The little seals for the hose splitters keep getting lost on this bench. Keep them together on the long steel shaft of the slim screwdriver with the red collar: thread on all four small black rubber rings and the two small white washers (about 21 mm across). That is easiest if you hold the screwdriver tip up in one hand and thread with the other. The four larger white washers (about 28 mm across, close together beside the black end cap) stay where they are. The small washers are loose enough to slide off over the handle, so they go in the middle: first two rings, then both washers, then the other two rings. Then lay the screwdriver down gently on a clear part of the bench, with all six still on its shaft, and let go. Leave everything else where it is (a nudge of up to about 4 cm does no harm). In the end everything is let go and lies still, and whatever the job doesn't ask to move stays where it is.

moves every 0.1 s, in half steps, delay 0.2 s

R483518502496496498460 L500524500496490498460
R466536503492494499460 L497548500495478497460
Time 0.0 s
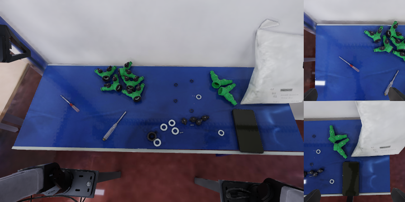C565 R592562301501589547600501495092 L413558312501587550600502495092

R449556505487490498460 L497564500493470495460
R444558506489492496478 L494554502500464497475
R450552506490494495487 L492536507507462499485
R451548508493496495500 L491534508507462499500
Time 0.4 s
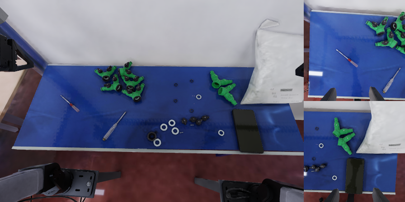C565 R584571301497592538600502503034 L414571310499592539600500504031

R453548509493498495500 L491536508507460499500
R453552509492498494500 L489538509506460498500
R451556511490498495500 L491540508506460498500
R451560514489496494500 L491540511506460498500
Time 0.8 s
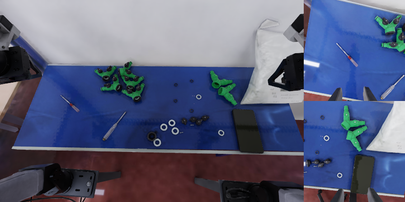C565 R575580301496595532600501509032 L413580310493594535598500520029

R451562514488496495500 L492542509506460498500
R451564514488496495500 L492544509504460499500
R450564512488496495500 L492548509504460499500
R450564512488496495500 L491548511502462499500
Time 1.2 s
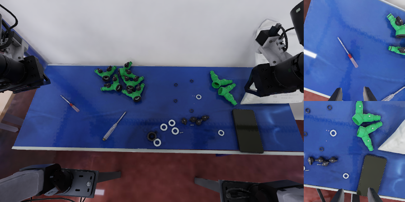C565 R565590302496597524599500516032 L413590309488595530593500536029

R448566511488496495500 L491554511500460500500
R445566510488496495500 L492558512499460498500
R448564508488496495500 L492560509499462498500
R447566509486494493500 L492560509499460498500
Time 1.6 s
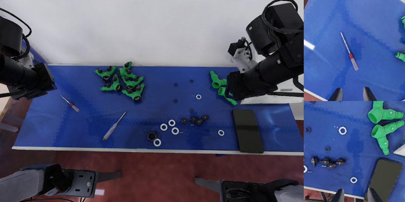C565 R556600303496599516598500522032 L413599309485596525586501551029

R447568506486494493500 L492560509497460500500
R449568505485494495500 L492558509497462500500
R450570504485494495500 L492562507497464500500
R454570503485494495500 L492560507497466500500
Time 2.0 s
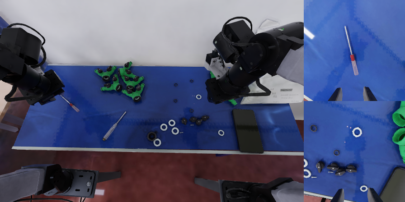C565 R546611305497600508596500528032 L412610309483597517576502565029

R457566503486494496500 L494558505497468500500
R467546502490496498500 L495540507500476500500
R477538501 L494532505503484503500
R484534500 L494528505503490503500
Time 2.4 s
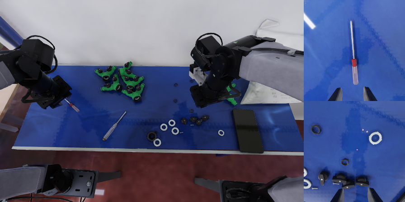C565 R540622305500600502595500532032 L412619309482598511567503575029

R487538498 L494530502501492504500
R492544491494502500500 L496528501501494504500
R494542490493502498500 L496524501501496504500
R494534490493502498500 L496518501
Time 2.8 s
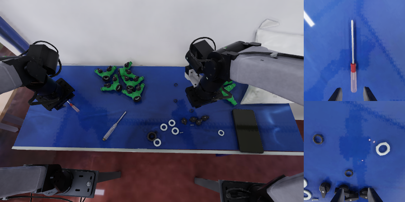C565 R538626307499600503595500532032 L412623309482598512564502577029

R494530490493502498500 L496518501
R495530488493502498500 L496518498
R497530487493502498500 L496518498
R497528484493500498500 L495516497
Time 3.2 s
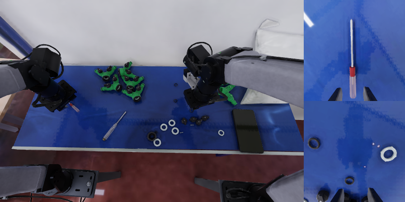C565 R537629308499600504595500532032 L412626310482597513564502577029

R498522483493500498500 L496510498
R498518483493500498500 L495508497
R500514484493502498500 L495506497
R500514484493502498500 L496506495497496503500
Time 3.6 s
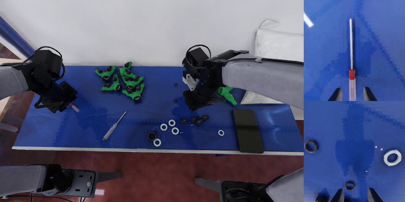C565 R537631307499600503595500532032 L412627310482597514564501577029

R500512484492502497500 L495506494495496504500
R501512483492500497500 L495504494495496504500
R501510486493500498500 L496502495
R501506489 L499500496
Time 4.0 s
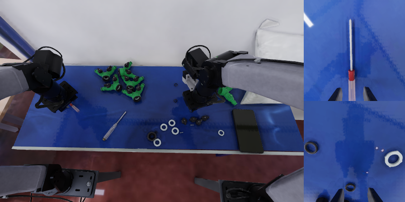C565 R537632307499600503595500532032 L411628310481597513564502577029

R502504490 L499500496
R502502493
R500502494
R500500494
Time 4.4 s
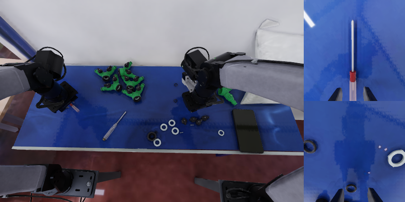C565 R537632306499600502595500532032 L411628310480597513563503578029

R500500494
R502500496
R502500496
R502500496
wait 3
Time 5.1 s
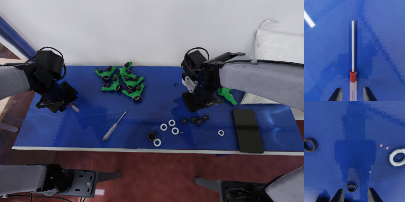C565 R537633306499600501595500532032 L411628310480597513563503578029

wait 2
R497502497499500498500 L502506496500504500500
R495506494496498498500 L503512495
R495510491496496498500 L503522495
R494512490495496497500 L503528497
R496506495 L502522506503506500500
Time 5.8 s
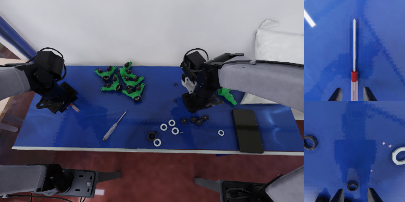C565 R537634305500600499595500533032 L411629308480597511563504578029

R497506497 L503520513507506499500
R498506501 L503518516507506499500
R498504504 L503516513507506499500
R498508504 L503516513507506499500
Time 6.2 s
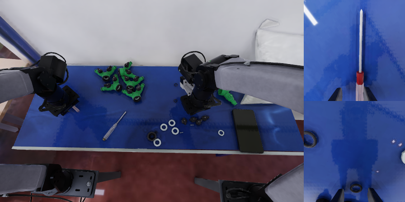C565 R536635304501600498594500534032 L411632307480598509563506578029

R498508504500500500500 L503518513507506499500
R498508504 L503516513507506499500
R498510504499500498500 L503516513507504499500
R498516501 L503516513507504499500
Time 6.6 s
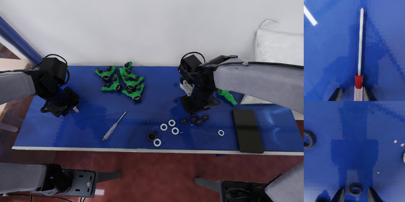C565 R536635303502600497594500534032 L411633307480598509563506578029

R500516503 L503516513507506499500
R500516503 L503516513507506499500
R500516503 L503516513506506500500
R500516503 L503514513507506499500
R498516501 L503514513507504499500
R500516503 L503514513506504500500
R500514503 L503516513506504500500
R500514503 L503516513506504500500
R498516501 L502514511506504498500
R500514503 L503514513506504498500
R498516501 L503516513506504498500
R498516501 L505516512506506498500
R500516503 L505516512506504498500
R500504503500502500500 L505516512506504498500
R500492503503502500500 L505516512506504498500
R498488507505504503500 L503514513506504498500
R496482511508506503500 L503516513506504498500
R496482511508504503500 L502516511506504498500
R496482511508504503500 L505516512506504498500
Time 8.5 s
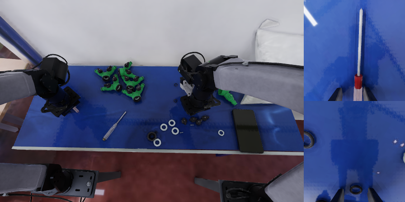C565 R536635303501600497594500533032 L411633307479597510563506577029

R496482511508502503500 L505514512506504498500
R496482511508502503500 L505516512506506498500
R496482511508502503500 L502516511506504498500
R496482511508502503500 L503516513506504498500
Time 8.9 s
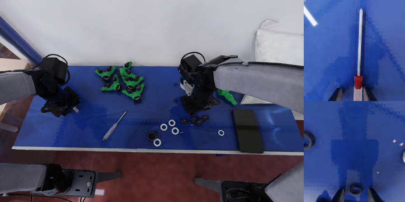C565 R536635303501600497595500532032 L411633307479597510563506577029

R496484511508502503500 L505516512506504498500
R498484510508500503500 L505516512506506498500
R497490508505500503500 L505516512506504498500
R498496507 L503514513506504498500
R498500507 L503516513506504498500
